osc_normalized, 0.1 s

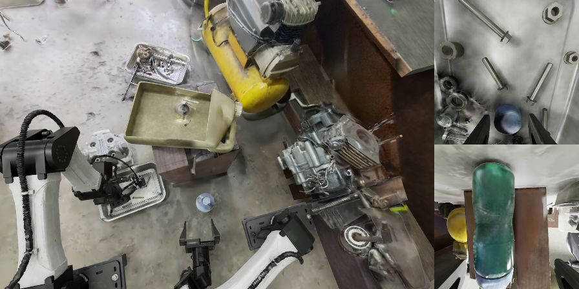R 57 -49 126, 91 -16 -38, 17 99 -1, 94. L 247 217 27, 2 -16 -99, -98 -18 0, 41. Camera 88 -22 928, 30 -20 -93, -25 -96 13

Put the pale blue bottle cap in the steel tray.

[0.000, 0.000, 0.000, 0.000, 0.000, 0.000, -1.00, 0.000, 0.000, 0.000, 0.000, 0.000, 0.000, 0.13]
